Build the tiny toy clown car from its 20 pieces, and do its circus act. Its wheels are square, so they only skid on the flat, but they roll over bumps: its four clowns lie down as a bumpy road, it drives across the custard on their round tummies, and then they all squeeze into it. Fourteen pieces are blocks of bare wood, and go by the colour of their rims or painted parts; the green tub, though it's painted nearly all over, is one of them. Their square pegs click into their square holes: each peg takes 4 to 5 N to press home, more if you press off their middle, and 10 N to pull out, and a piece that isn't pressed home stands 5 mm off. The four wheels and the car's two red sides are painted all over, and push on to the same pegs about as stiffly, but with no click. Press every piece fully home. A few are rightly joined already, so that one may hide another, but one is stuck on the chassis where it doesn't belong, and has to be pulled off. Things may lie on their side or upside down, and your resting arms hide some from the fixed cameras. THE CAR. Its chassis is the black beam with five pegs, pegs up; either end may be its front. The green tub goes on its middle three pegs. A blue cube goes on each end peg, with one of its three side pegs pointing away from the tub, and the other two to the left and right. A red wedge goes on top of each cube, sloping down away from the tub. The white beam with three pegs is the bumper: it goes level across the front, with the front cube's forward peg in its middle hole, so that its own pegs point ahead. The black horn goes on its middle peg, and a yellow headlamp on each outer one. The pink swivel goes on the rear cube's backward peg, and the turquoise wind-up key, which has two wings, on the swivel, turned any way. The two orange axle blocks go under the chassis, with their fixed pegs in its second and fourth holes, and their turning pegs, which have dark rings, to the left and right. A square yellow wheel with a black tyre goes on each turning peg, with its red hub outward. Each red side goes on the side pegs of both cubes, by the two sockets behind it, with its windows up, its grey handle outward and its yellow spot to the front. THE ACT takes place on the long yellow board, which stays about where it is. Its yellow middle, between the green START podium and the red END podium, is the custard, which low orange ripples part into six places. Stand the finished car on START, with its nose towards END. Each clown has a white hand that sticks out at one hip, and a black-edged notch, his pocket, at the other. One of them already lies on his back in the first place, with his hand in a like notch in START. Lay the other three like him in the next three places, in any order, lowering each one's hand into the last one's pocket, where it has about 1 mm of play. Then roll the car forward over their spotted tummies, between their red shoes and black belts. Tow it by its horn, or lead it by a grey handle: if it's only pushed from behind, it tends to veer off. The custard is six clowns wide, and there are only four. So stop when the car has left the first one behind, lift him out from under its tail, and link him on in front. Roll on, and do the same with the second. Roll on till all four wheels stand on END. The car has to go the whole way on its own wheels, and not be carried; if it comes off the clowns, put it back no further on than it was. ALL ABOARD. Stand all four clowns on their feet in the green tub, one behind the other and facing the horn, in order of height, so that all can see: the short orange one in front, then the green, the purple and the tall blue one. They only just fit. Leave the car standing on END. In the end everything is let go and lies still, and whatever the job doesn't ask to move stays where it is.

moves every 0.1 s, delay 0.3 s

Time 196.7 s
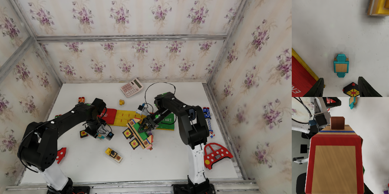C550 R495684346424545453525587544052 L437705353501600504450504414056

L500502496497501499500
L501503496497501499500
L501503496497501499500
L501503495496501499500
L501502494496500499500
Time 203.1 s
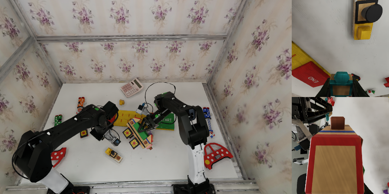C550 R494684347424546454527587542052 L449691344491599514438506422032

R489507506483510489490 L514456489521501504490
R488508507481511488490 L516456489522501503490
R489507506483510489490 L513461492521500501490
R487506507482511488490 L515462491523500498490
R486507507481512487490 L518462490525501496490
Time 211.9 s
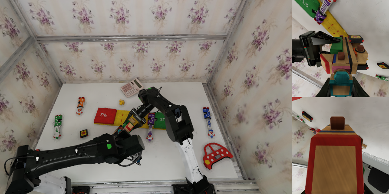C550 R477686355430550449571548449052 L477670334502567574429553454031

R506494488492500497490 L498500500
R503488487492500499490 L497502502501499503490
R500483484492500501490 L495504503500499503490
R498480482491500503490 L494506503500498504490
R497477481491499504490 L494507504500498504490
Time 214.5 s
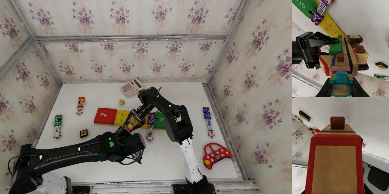C550 R477686354431550448572547449052 L477671335499570571428549450031

R490454473485501510490 L493519499500503504490
R491454472484501510490 L493518499499502505490
R492454473484501510490 L492517502496502506490
R492454473484501510490 L490517504494503505490
R492454473484501510490 L490517504494502504490
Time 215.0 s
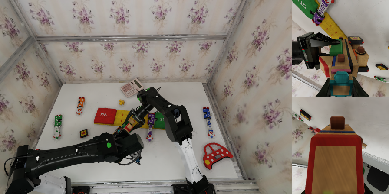C550 R476686354431550448572548450052 L477671334502569572429552452031

R492454473484501510490 L491517503495501504490
R492454473484501510490 L493516504494498507490
R492454473485501510490 L494515505492496508490
R492454473485501510490 L494515505493496508490
R492454473485501510490 L494516505494497507490
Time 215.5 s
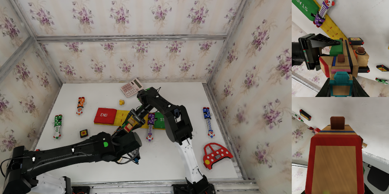C550 R476686354431550448572548449052 L476671335505571570429552453031

R491454473485501510490 L494517502498498505490
R491454473485501510490 L495517500500499505490
R491454473485501510490 L495518500500499506490
R491454473485501510490 L495517500500499506490
R491454473485501510490 L494517500498499505490
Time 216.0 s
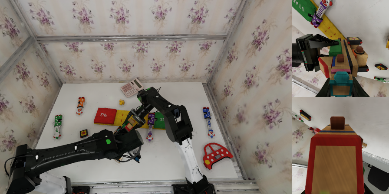C550 R476686354430550448572547449052 L477670335502573568428548450031

R491454473485501510490 L495518500498499505490
R491455473485501510490 L495518500498499505490
R491455473485501510490 L495518500498499505490
R491454473485501510490 L494518500497499505490
R491455473485501510490 L494518500497499505490
R491455473485501510490 L495517500497499505490
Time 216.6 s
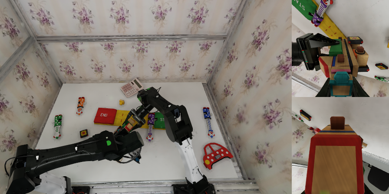C550 R476686354430549448572547449052 L477670335501572570428549451031

R491455473485501510490 L495517500497499505490
R492462477488500508490 L494515501498499504490
R493470480490500506490 L494512503498499504490
R495478486493500505490 L496509501499499503490
R497485491495500503490 L498506500499500502490
R498493495498500502490 L499503500500500501490
R500501499500500500490 L500500500
R499500499 L500500500500500500515
L500500500500500500515
L500500500500500500513
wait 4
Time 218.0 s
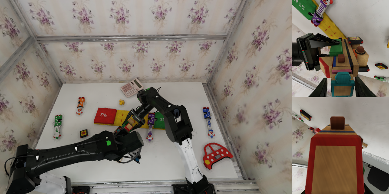C550 R475686354430550448572548449052 L477671335501572570428549451045

hold
R501505504
R501510510
R501515515 L500492492
R501517516 L500484484
R504511511 L500474475
R505504506 L499467468
R506499503 L495475476
R504497501 L490478477500498503500
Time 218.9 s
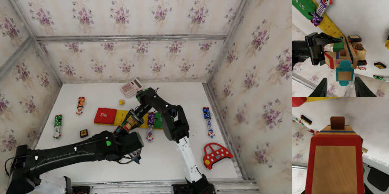C550 R474692358431549448572547449052 L477667332502572569428550451045

R504498501 L489479477500497505500
R504498502 L476485485497493504522
R504498502 L463497493494489503521
R504498502 L460506500494488504511
R504498502 L456511503492488503500
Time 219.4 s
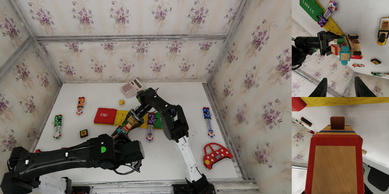C550 R474692358431549448572547449052 L478657322504572569430551451050

R504498502 L458516505491489502500
R504499501 L455522508489488501500
R503500501 L469517504491492500500
R502501500 L472517503491493500500
L472518505491494499500
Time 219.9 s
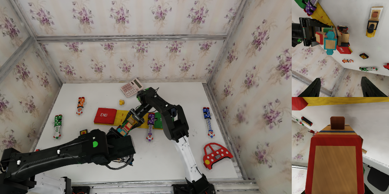C550 R475691358430549448572548449052 L464659325492577563438546436066

L465523508489492500500
L474516505492495500500
L477516505492496499500
L475519506491495498500
L466523509489492498500
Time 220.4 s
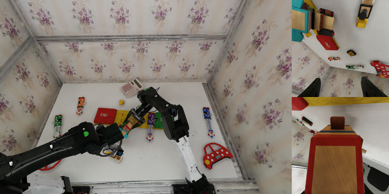C550 R475691358430549448572548449052 L448666330482583552452539421066

L477516505491496498500
L481517506491497497500
L480520508491495496500
L472524511490492496500
L473527513490491495500
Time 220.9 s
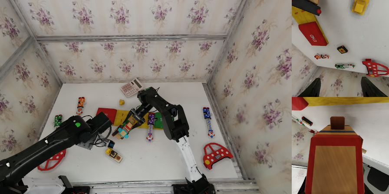C550 R475691358430549448572548449052 L437671334478588542463532413066

L477529515489491493500
L485528513490493493500
L487530515490492491500
L488532516490490489500
L491526513492492490500
